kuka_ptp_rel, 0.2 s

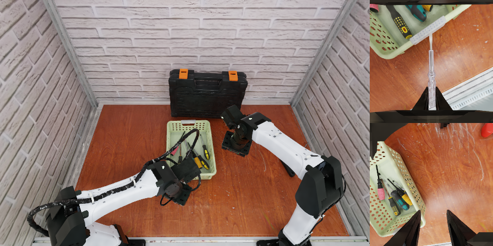R joints 25 101 90 -66 6 51, 338 -135 148, 25 2 -97, -37 -92 -11, 46. L joints -57 78 60 -58 -5 -27, 163 82 115, 18 -14 -97, -49 -87 4, 13. Camera -129 64 891, 64 0 -77, -1 -100 0

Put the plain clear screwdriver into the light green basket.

R: PTP_REL {A1 -3.20, A2 -4.47, A3 -6.51, A4 4.23, A5 1.59, A6 -1.91}
R: GRIP(46.0)
L: PTP_REL {A1 3.24, A2 4.60, A3 5.08, A4 0.08, A5 0.31, A6 -2.47}
L: GRIP(0.0)
